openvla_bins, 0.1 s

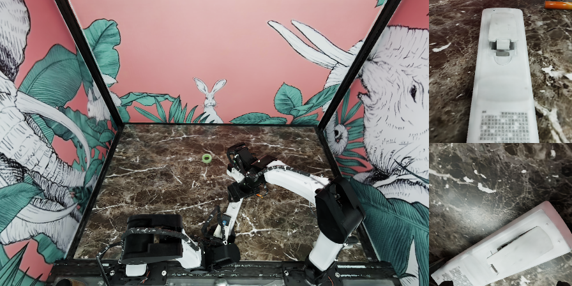R 93 219 870, -31 61 73, 84 -18 51, 67. L 47 338 857, 34 -29 89, 92 29 -26, 48. Camera 889, 1 -64 -77

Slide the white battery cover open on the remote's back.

127 129 128 125 139 135 168 128 128 128 128 128 128 93
